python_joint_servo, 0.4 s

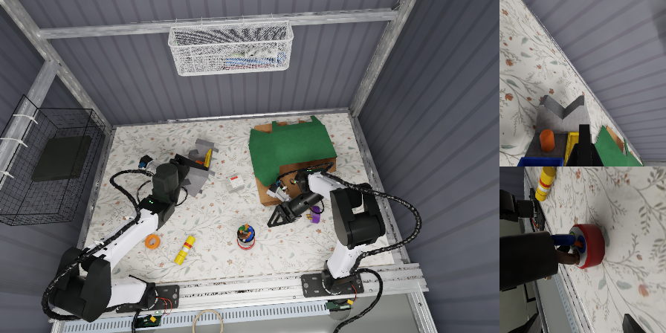R joints 10 103 55 -65 -57 -33, 198 -128 75, -35 79 -50, 31 -41 -86, 61. L joints -24 81 45 15 -21 -65, 414 185 192, 94 -3 -34, 27 -56 78, 8. Camera -87 -37 962, 51 -2 -86, -7 -100 -1
right.servo_j([0.174, 1.797, 0.962, -1.128, -0.992, -0.577])
right.gripper.move(0.061)
left.servo_j([-0.423, 1.412, 0.779, 0.264, -0.366, -1.131])
left.gripper.move(0.008)

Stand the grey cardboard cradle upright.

right.gripper.move(0.060)
left.servo_j([-0.589, 1.417, 0.758, 0.433, -0.732, -0.772])
left.gripper.move(0.000)
